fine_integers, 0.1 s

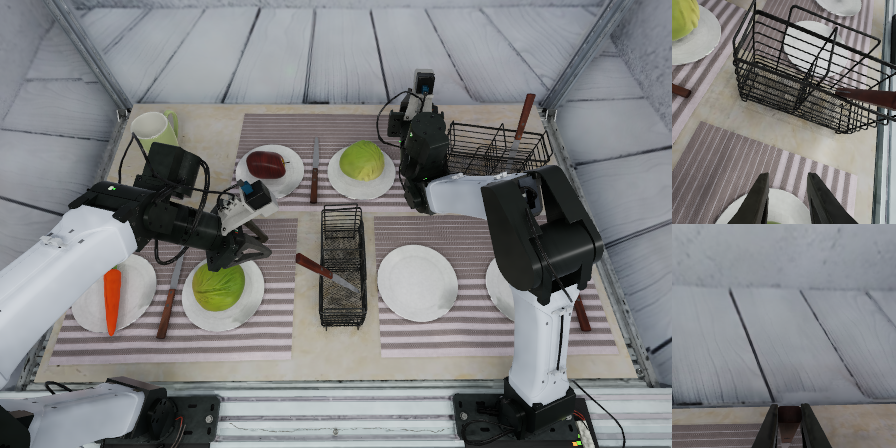R 589 -163 185, 100 -8 4, -8 -100 2, 16. L 260 126 155, 9 -70 -71, -93 -31 18, 29. Camera 1 4 712, 47 -1 -88, -1 -100 0
58948,-16325,18483,21224,-579,22133,1568,25969,12558,15486,20584,-13718,6697,2876

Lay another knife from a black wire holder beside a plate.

58348,-16181,19186,20832,-770,22507,1132,24792,11109,20230,17928,-14950,8998,2864
